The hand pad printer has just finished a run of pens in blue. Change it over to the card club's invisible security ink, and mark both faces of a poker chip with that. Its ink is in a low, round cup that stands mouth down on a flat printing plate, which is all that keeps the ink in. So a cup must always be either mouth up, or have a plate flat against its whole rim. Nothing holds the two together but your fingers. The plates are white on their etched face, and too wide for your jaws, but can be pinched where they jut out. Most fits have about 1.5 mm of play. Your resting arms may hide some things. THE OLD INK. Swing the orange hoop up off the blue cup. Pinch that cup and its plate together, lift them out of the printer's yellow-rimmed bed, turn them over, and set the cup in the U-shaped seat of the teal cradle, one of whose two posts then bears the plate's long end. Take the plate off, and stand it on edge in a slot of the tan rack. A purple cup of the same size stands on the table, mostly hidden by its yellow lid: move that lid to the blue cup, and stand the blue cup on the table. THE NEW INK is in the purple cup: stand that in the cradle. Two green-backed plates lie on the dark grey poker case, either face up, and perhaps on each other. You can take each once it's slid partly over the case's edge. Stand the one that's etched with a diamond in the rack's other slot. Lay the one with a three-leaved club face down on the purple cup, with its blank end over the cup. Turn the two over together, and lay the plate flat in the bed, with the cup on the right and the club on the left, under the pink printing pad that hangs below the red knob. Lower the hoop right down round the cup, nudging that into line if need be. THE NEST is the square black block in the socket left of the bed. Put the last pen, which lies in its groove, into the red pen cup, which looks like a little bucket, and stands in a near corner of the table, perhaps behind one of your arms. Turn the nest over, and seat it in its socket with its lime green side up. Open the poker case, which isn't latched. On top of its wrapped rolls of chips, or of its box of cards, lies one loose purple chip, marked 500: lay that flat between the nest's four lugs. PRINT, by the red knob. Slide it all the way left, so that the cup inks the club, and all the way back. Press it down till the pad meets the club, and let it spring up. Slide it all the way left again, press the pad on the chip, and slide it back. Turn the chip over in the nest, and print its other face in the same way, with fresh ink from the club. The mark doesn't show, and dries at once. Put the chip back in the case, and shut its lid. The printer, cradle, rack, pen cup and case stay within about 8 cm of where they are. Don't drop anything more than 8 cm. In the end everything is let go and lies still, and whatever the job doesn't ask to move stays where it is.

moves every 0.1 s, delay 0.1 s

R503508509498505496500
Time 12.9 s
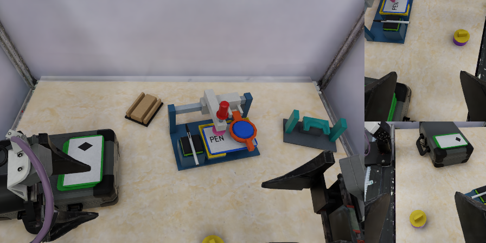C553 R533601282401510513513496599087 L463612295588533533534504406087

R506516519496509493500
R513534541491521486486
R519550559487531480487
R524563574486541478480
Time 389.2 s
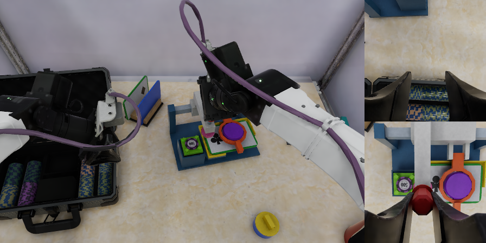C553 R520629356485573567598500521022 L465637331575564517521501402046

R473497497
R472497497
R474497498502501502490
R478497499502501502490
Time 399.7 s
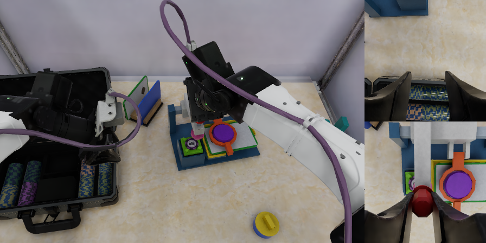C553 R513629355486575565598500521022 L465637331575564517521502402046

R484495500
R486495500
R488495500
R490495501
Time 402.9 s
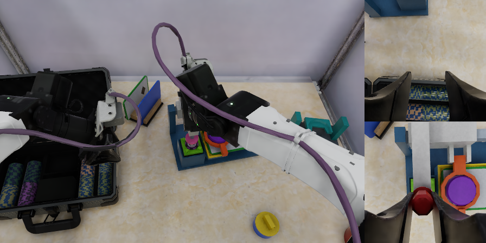C553 R510634354486566574598500518022 L465637331575564517521502402046

R493540496489496499490
R494528497489496499490
R494516497488496499490
R496503497489496499490
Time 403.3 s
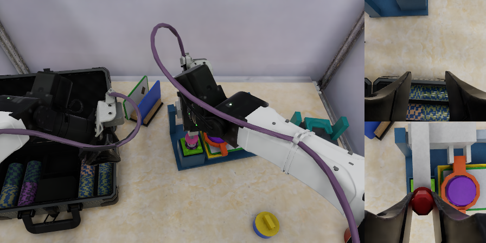C553 R509634354487566573598500518022 L465637331575564517521502402046

R498492497490496500490
R499483497492496501490
R499487497493496501490
R499491498494496501490
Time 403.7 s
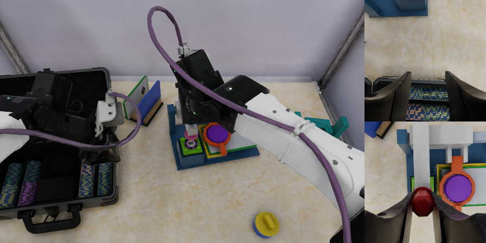C553 R509629355488570570598499518022 L465637331575564517521502402046

R499491498496496501490
R499491498498496502490
R499491499499496502490
R499491500501496501490
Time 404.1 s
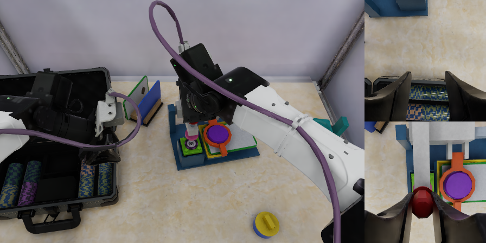C553 R510629354488574566598500518022 L465637331575564517521502402046

R503491501501496501490
R507492502501496501490
R519493504501496501490
R528495505501495501490
R540496507501496501490
R548498509
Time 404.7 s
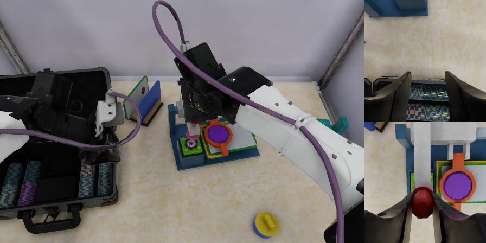C553 R512629355486574566598501520022 L465637331575564517521502402046

R539498507
R534499506
R530500505
R531500505
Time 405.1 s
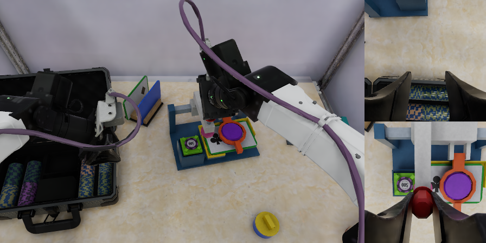C553 R521629357485574566598501520022 L465637331575564517521502402046

R528501505
R524501504
R520502503
R519502503
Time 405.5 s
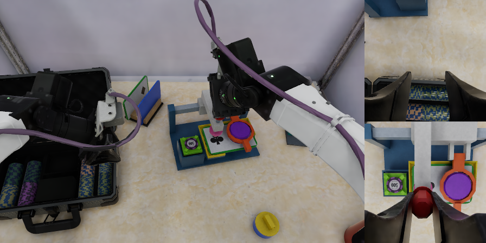C553 R527629358485574566598501520022 L465637331575564517521502402046

R519503503
R513503502
R509503501
R508502501
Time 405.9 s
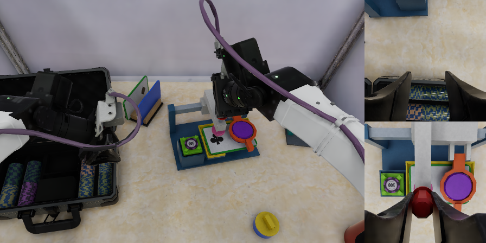C553 R529629358485574566598502521022 L465637331575564517521502402046

R507502501
R507502501
R507502501
R507502501
R507502501
R507502501
R507502501
R507502501
R507502501
R507502501
R507502501
R507502501
R507502501
R507502501
R507502501
R507502501
R506502501501499500507
R506502501
R505501501501499500514
R505501501501500500510
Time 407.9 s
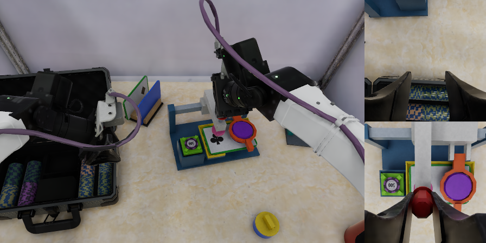C553 R528629359485573566598502521023 L465637331575564517521502402046

R505502499499500499521
R509511488494499496512
R511515484491499494522
R511516483491499493513
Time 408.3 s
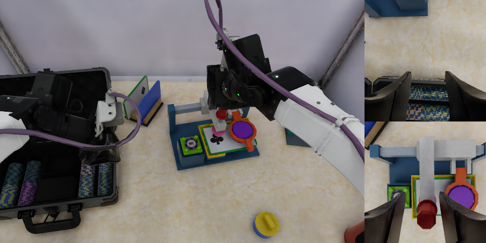C553 R526625363482567572598506519046 L465637331575564517521502402046

R512516482490498493514
R512517482490498493506
R514513480490498492500
R513510476490498492500
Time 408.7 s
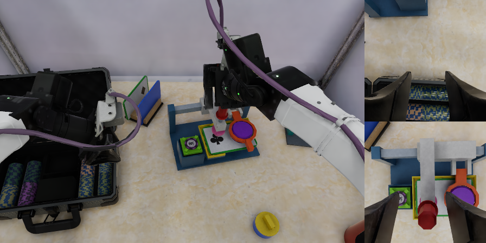C553 R526625364482566573598507519062 L465637331575564517521502402046

R515499468490498492500
R516488461490498493500
R519478456491499493500
R520469451492499493500
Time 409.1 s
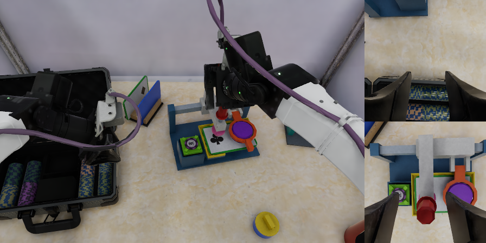C553 R527623362482568571598506519062 L465637331575564517521502402046

R518472452493499494500
R516480456492498493500
R516497463491498493500
R515508469489498492500
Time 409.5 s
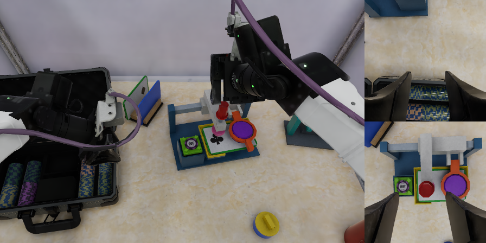C553 R528612356482566573598507518062 L465637331575564517521502402046

R514513472489498492500
R513512473490498492500
R512510475491498493500
R512509476492498493500
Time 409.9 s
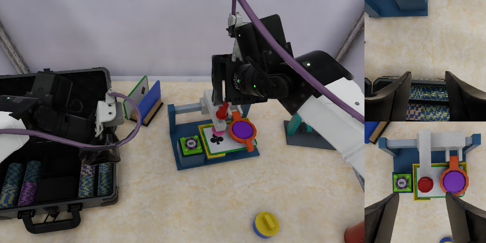C553 R529612355483567572598506518062 L465637331575564517521502402046

R511508477492498493500
R510507480493499494500
R508508484494499495500
R506509489495499496500
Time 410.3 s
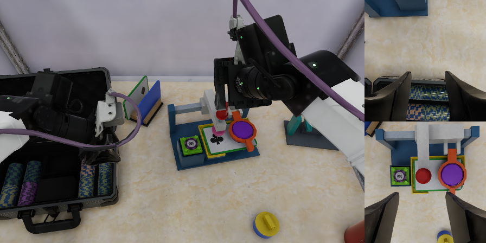C553 R531612351484570570598504518062 L465637331575564517521502402046

R504509494496499497500
R502508497497499498500
R501506499
R500504501
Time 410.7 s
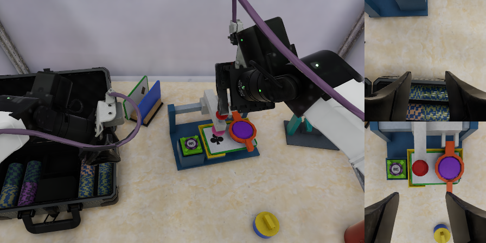C553 R532613348485573567598502519062 L465637331575564517521502402046

R500504501
R499503501
R499503502
R499501502
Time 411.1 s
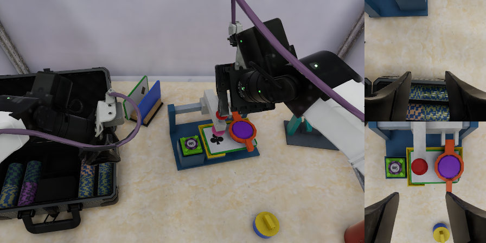C553 R532614348486573566598501520062 L465637331575564517521502402046

R499501502
R499501502
R499501502
R499501502
R499501502
R499501502
R498501502
R498501502
R499501501
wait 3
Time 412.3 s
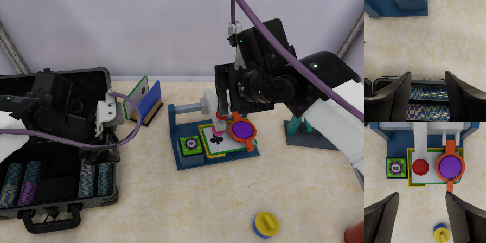C553 R532614348485573566598502520062 L465637331575564517521502402046

hold
R497495492501500500500
R494489484502501501500
R483494477500501500494
R472497471498501500494
R465517481497501499493
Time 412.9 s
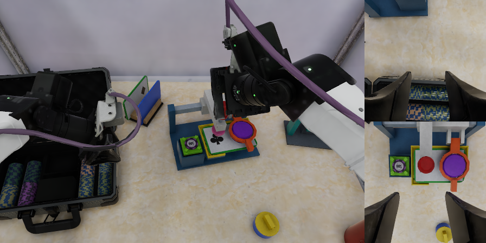C553 R528615346484574566598502521059 L465637331575564517521502402046

R464537495496503498500
R466557514497504497500
R465570526497505497500
R467567530499504499500
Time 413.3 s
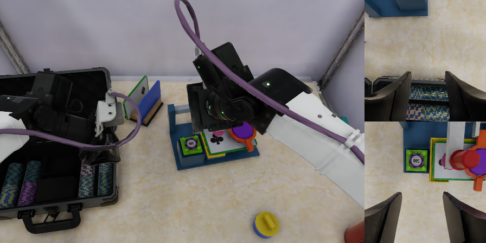C553 R516626343484578561597502523054 L465637331575564517521502402046

R468557532502503501500
R478543527505503502500
R487536520506502502500
R495524512505502502500
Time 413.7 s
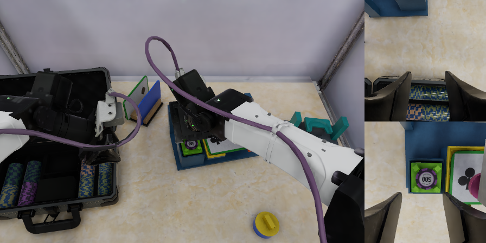C553 R508648350487580558598500522054 L465637331575564517521502402046

R499514510505502502500
R499503510505502502500
R500499508504502501500
R501498505503502500500
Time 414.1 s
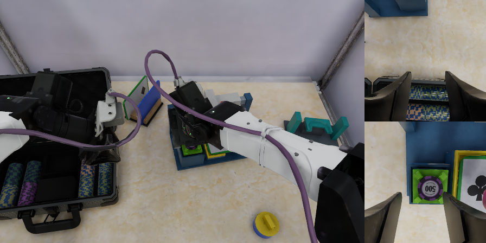C553 R507654352485579560598502522054 L465637331575564517521502402046

R502498503
R503499502
R504499502
R504499502
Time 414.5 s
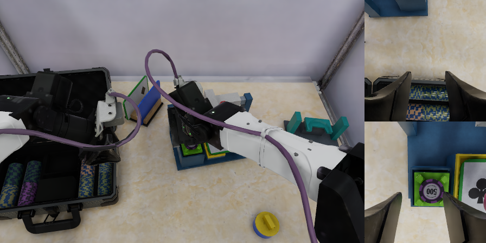C553 R507654353484578561598502522054 L465637331575564517521502402046

R503499501
R502500500
hold
hold
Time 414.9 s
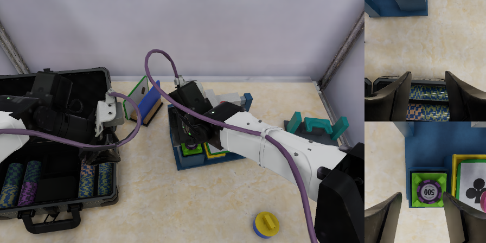C553 R507654353486577562598501520054 L465637331575564517521502402046

hold
hold
R503502499
R505504499499500500500
R507508500499500500495
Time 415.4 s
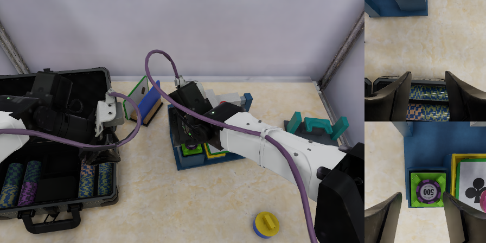C553 R508654353487577562598501520054 L465637331575564517521502402046

R505508502500499500495
R504506504
R502505505
R500504505
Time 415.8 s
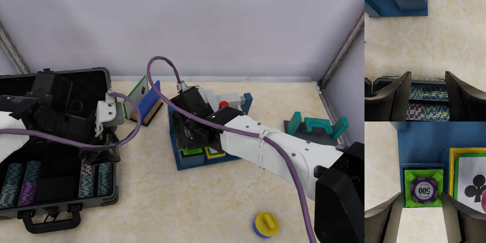C553 R510658352488578561598500519050 L465637331575564517521502402046

R499503504
R499502503
R499501502
R499500502
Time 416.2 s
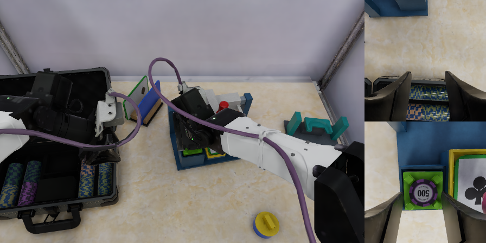C553 R510659353488578562598500519050 L465637331575564517521502402046

R499502502
R499503502
R499506501
R498509499
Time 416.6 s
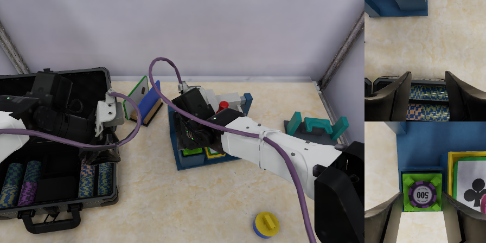C553 R510659353488577562598500519050 L465637331575564517521502402046

R498510499
R498509499
R498506500
R498504500
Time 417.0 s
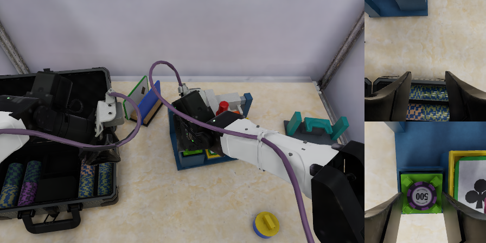C553 R510661353488577562598500519050 L465637331575564517521502402046

R498503500
R498503499
R498503499
R498503499
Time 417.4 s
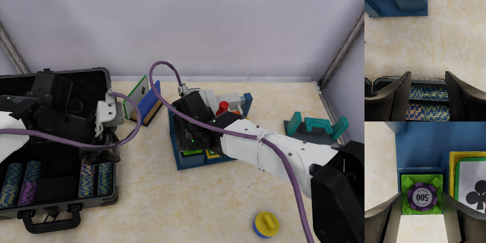C553 R510661353487577562598500520050 L465637331575564517521502402046

R499503499499499501460
R499503499499500501460
R499503499499500500462
R500503498499500500463
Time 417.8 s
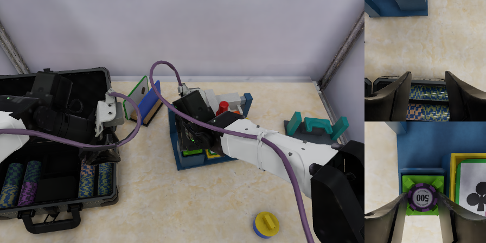C553 R510661354486577562598501520038 L465637331575564517521502402046

R500503498499500500463
R500503498499500500463
R500503498
R500503498
R500503498
R500503498
R500503498
R500502498
R500502499
R500503499
R500502499
R500502499
R500502499
R501502499
R501502499
R501500499 L500499499495496498500
R501499499 L499497497490493497500
R501491499 L498492494476486494500
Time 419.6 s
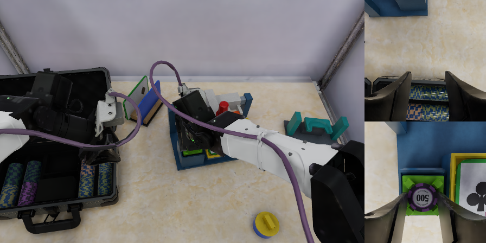C553 R510661354486577562598501520038 L465637331575564517522500402046

R501484499 L497488491464479492500
R494471492504502504490 L497483489454474489506
R487457485509504508490 L498481484447471487506
R473444472520508519490 L499480479443469486508
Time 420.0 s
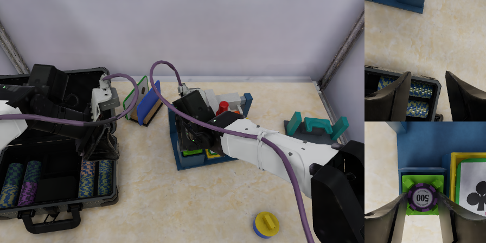C553 R510661353487577562598501519038 L463635330576564514539473412049

R459430458530510530490 L500479478441469486500
R445421449535511541490 L501478477440468486505
R436416452537512551490 L501476478440469486500
R441407470536517560490 L501475479439469486505
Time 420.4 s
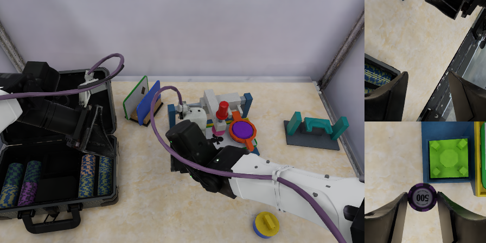C553 R501655336476563574597516518038 L461631326580560506555431453056

R448401478533521567490 L501473481440469486500
R453397479528520570490 L501473483439469487505
R456395477524518572490 L501472484439469487500
R468404483518515563490 L503474484439471487505
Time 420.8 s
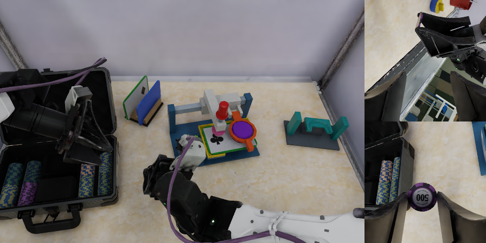C553 R484644322461531587582555517038 L460626321585553501553416511061

R480419489513513553490 L503477483439471487500
R494439498508510537490 L511485485449477488500
R502452502506508526490 L518489488460482490500
R505460503504506517490 L522490492476488492500
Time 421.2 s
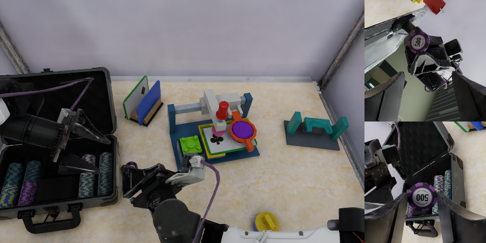C553 R475631317460507592555581518038 L461623317589545498536432564065

R505466502503505513490 L522492497488493494500
R504471501503504510490 L518492499495496495500
R503471501503503509490 L511493500498498496500
R502473500503503508490 L506494499499498496500
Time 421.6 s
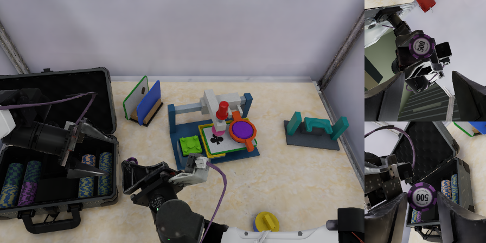C553 R476628318463503593550585517038 L466623316591542499528441576065

R501476499502501506490 L504493497499499497500
R500479499502501505490 L504493496499500497500
R500482500502500504490 L504493495500500497500
R499489501 L504494495500501497500
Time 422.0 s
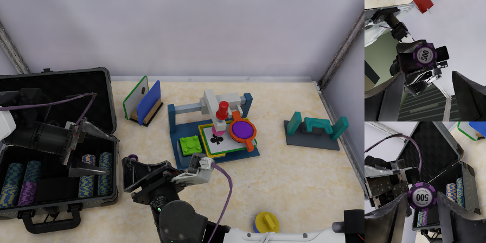C553 R477624318465500594546587517038 L466622317591542501526442577065

R497496500 L503495496
R498501500 L502497498
R498502500
R498503500
